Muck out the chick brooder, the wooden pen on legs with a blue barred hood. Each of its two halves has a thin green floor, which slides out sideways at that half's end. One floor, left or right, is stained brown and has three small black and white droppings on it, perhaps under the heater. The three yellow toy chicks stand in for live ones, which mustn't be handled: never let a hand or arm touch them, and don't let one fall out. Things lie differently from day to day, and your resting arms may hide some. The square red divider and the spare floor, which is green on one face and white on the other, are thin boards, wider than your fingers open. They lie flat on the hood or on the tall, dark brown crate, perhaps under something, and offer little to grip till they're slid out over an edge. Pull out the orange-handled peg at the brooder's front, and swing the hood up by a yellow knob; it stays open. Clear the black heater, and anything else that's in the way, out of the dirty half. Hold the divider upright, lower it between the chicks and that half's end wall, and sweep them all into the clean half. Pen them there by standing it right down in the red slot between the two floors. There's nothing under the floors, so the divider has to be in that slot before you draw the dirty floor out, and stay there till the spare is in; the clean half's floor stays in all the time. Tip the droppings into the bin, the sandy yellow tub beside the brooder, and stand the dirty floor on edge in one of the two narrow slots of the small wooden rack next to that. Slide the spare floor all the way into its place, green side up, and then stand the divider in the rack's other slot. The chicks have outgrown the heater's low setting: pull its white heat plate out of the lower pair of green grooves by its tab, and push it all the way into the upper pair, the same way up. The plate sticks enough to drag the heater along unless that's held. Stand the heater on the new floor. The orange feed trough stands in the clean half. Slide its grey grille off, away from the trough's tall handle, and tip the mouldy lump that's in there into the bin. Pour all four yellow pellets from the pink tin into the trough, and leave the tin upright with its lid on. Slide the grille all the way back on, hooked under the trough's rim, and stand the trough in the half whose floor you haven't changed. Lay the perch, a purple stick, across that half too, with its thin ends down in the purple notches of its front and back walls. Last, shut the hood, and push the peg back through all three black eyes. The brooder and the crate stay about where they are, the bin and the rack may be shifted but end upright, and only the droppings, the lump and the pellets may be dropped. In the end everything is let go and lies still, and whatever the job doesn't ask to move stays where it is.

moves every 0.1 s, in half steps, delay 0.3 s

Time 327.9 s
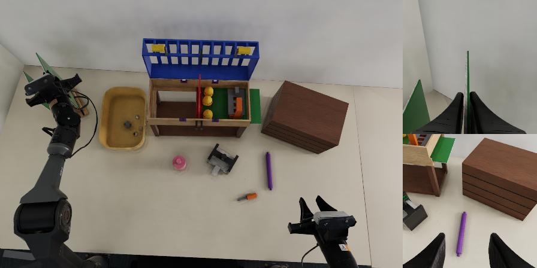C574 R581683257490558581599502511040 L387691353449525582585499553004

L500530498
L500528498
L500528498
L500530498
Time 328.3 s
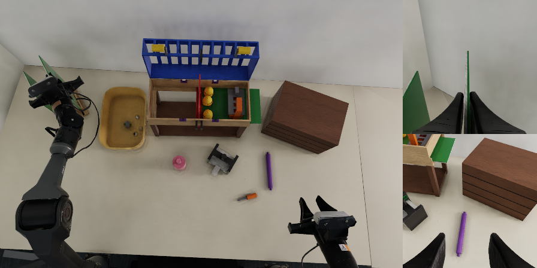C574 R581683257490558581599502511040 L387695353449525582585500553004

L500532498
L500528500
L500526498
L500524498
